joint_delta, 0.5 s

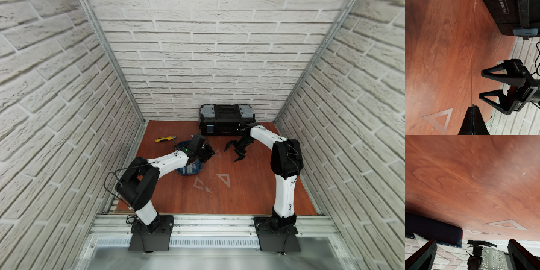R joints 13 125 100 -70 -33 61, 366 -121 76, -22 52 -83, -78 -60 -17, 83. L joints -34 100 61 -3 19 -71, 354 -5 122, 38 -67 -64, 29 -57 77, 2. Camera -48 65 799, 63 0 -78, 0 -100 1

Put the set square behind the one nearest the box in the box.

R498499511494502498501 L570380463390436550498
